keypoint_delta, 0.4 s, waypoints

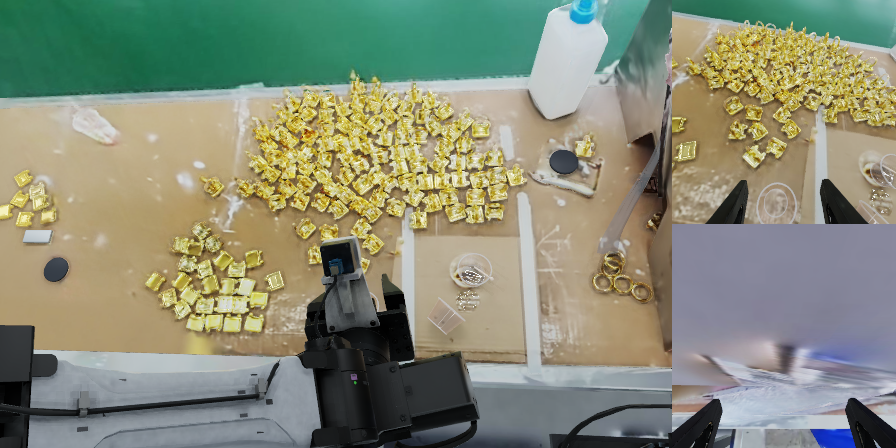R 543 463 80, 7 54 84, 100 -5 -5, 95. L -52 612 185, -3 58 81, 99 -7 9, 54. Camera 696, -12 91 40, 99 13 0

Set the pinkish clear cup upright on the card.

R500500500 L524457536539580383535569439
